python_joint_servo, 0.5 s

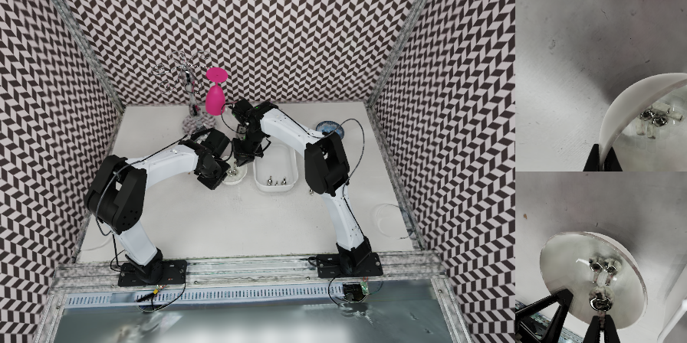R joints 37 130 116 -66 -21 31, 342 33 105, -10 38 -92, 12 -91 -40, 6. L joints -34 98 64 -39 2 -83, 298 102 68, 20 -19 -96, 73 -63 27, 6. Camera -184 -2 891, 53 -3 -85, -4 -100 1
right.servo_j([0.650, 2.261, 2.018, -1.158, -0.369, 0.541])
right.gripper.move(0.006)
left.servo_j([-0.596, 1.711, 1.108, -0.677, 0.029, -1.449])
left.gripper.move(0.006)

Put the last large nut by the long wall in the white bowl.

right.servo_j([0.657, 2.288, 1.981, -1.053, -0.403, 0.552])
right.gripper.move(0.000)
left.gripper.move(0.000)
